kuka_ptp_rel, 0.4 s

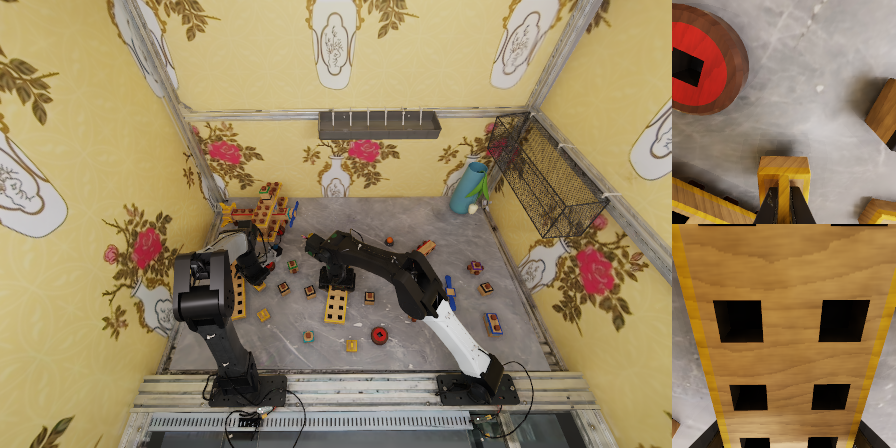R joints 51 142 123 -73 -1 58, 294 63 29, -3 -2 -100, -11 -99 2, 63. L joints 5 104 66 -51 1 46, 319 332 43, 1 -1 -100, -66 -76 0, 5. Camera -141 58 882, 65 1 -76, 0 -100 -2

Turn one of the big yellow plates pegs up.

R: PTP_REL {A1 0.12, A2 0.29, A3 -0.32, A4 0.69, A5 0.00, A6 0.12}
R: GRIP(22.2)
L: PTP_REL {A1 0.11, A2 0.83, A3 -0.12, A4 0.96, A5 0.06, A6 0.03}
L: GRIP(0.0)
